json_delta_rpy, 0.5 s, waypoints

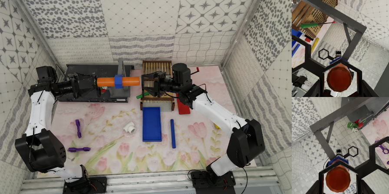R 373 -4 305, 44 86 -26, -53 2 -85, 56. L 381 239 310, 41 -88 -24, 52 0 86, 56. Camera -138 5 928, 57 -1 -82, -5 -100 -2

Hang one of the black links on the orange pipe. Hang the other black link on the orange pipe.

{"right": {"position": {"x": 1.2, "y": 2.0, "z": 2.0}, "rotation": {"roll": 0.3, "pitch": -0.4, "yaw": -0.6}, "grip": 0.17}, "left": {"position": {"x": 1.0, "y": 0.2, "z": -1.0}, "rotation": {"roll": 0.4, "pitch": 0.1, "yaw": 0.1}, "grip": 0.17}}
